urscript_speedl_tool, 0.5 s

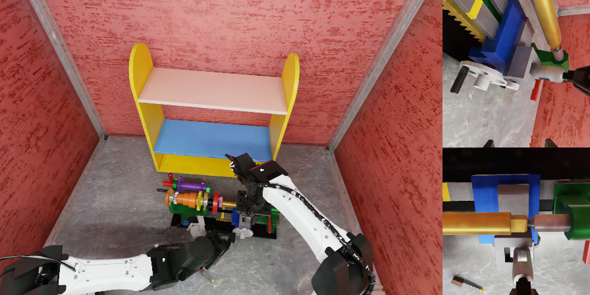R 115 703 336, 0 100 8, 99 2 -12, 11. L 40 730 261, 67 48 57, 42 -87 25, 36. Camera 882, 2 75 66, 100 -3 0

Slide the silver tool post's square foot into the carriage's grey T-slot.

speedl(in_tool([0.001, -0.015, 0.002, 0.00, 0.00, 0.00]), a=5) # right
rq_move(255) # right
speedl(in_tool([0.000, 0.000, 0.000, 0.00, 0.00, 0.00]), a=5) # left
rq_move(156) # left
